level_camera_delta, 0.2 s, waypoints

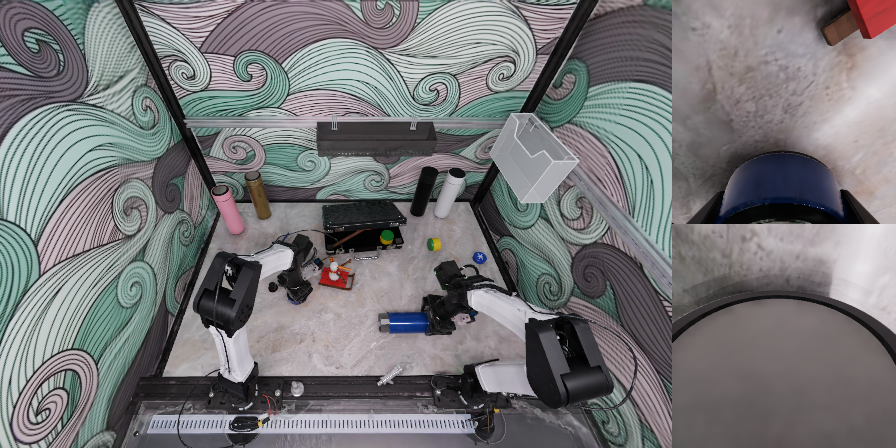R 277 841 316, -27 96 0, 1 0 -100, 65. L -137 857 423, -1 100 0, 69 0 -72, 64. Camera 876, 0 76 65, 100 1 0

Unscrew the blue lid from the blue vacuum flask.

R500500500500500500485 L501499502501499500485
